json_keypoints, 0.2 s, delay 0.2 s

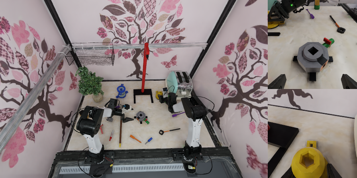R 506 -215 43, 88 26 -39, 27 -96 -1, 45. L 291 76 75, 0 -93 -37, -100 0 -1, 87. Camera -127 63 894, 65 -1 -76, -3 -100 -1
{"right": {"points": [399.6, -245.6, 89.8, 496.6, -183.6, 42.9, 514.5, -246.2, 42.4]}, "left": {"points": [290.5, 186.9, 119.7, 237.3, 75.6, 74.2, 344.6, 75.7, 75.3]}}

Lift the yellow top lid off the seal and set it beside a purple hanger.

{"right": {"points": [403.8, -239.9, 83.1, 501.5, -179.0, 36.3, 518.7, -241.5, 35.7]}, "left": {"points": [290.2, 186.9, 119.6, 236.6, 75.6, 74.2, 344.8, 75.7, 75.2]}}
